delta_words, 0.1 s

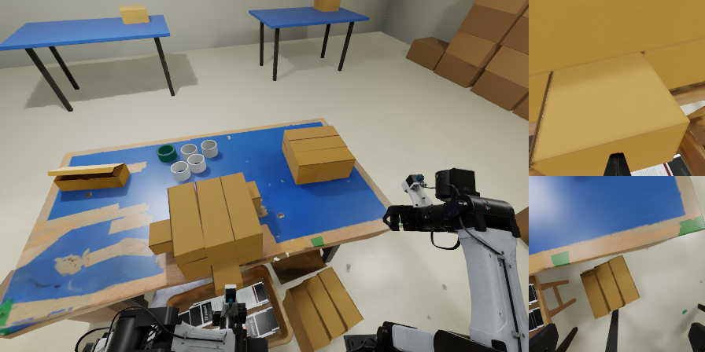R 415 556 351, -3 87 48, 100 2 1, 95. L -100 817 226, -13 30 94, 99 13 9, 0. Camera 861, 2 73 68, 100 -2 0

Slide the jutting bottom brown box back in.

L left 7 down 3 away 24 tipaway 2 ccw 3 tipright 2 open 1
